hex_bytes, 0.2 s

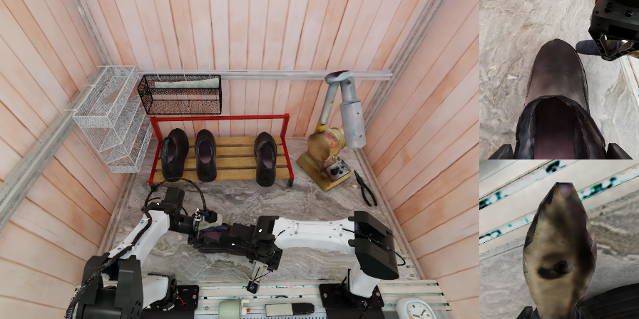R 90 810 214, 7 100 -5, -91 8 40, 33. L -71 752 298, 84 54 1, 1 0 -100, 68. Camera 871, 1 77 64, 100 -1 0

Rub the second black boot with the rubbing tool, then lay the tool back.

84B7BC80283B84A816FFF7FD7F97FC800800800B2F
